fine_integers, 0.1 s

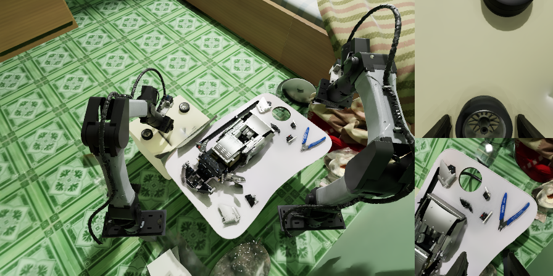R 311 -335 495, 34 4 -94, -31 -94 -15, 42. L 417 225 251, 33 -20 -92, -50 -87 1, 67. Camera -181 34 1121, 52 1 -86, -3 -100 -3
31103,-33540,49492,-29542,5196,-5000,4177,41676,22496,25073,28745,-7667,5747,6700

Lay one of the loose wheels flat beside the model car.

31116,-33542,49455,-29544,5194,-4993,4230,41693,22457,25065,28739,-7680,5759,6211
